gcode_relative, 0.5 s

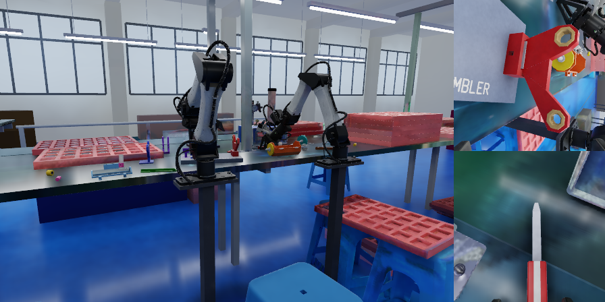R 464 -216 14, 63 33 -70, 45 -89 -1, 39. L 234 162 118, 34 -82 -47, 0 -50 87, 79. Camera -882 649 288, 89 -42 -18, -43 -90 0

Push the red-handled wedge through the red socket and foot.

T1 G91 G1 X0.1 Y0.7 Z0.7 A0.0 B0.0 C0.0 S34.8
T2 G91 G1 X0.0 Y0.0 Z0.0 A0.0 B0.0 C0.0 S79.8
